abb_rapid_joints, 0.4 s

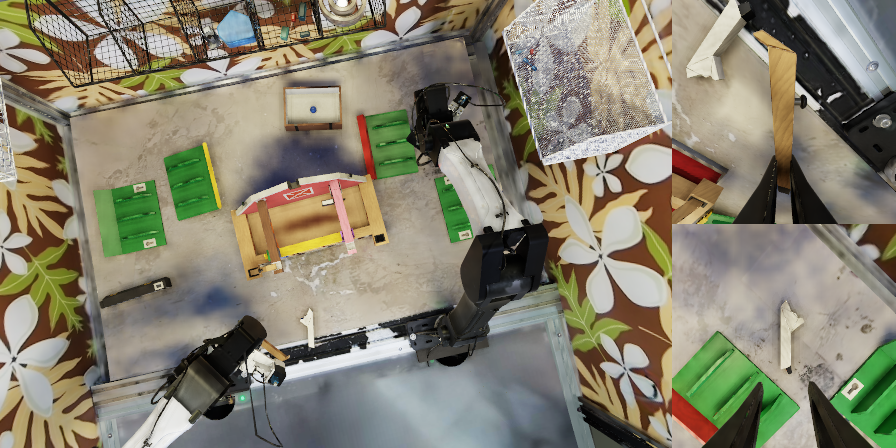R joints -2 120 92 -45 16 45, 464 -360 64, 25 -29 -92, -74 -67 0, 44. L joints -54 61 35 -58 3 83, 91 165 65, 3 -12 -99, -68 73 -10, 13. Camera 248 -70 867, 8 -2 -100, -21 -98 0
T_ROB_R: MoveAbsJ [-1.9,120.3,92.1,-44.9,16.1,44.5], vmax, fine, tool0;
T_ROB_R: g_MoveTo 44.2;
T_ROB_L: MoveAbsJ [-54.4,60.7,35.2,-58.2,2.7,82.5], vmax, fine, tool0;
T_ROB_L: g_MoveTo 13.2;

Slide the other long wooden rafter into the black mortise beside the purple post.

T_ROB_L: MoveAbsJ [-66.4,56.6,36.5,-46.9,2.5,53.5], vmax, fine, tool0;
T_ROB_L: g_MoveTo 0.0;
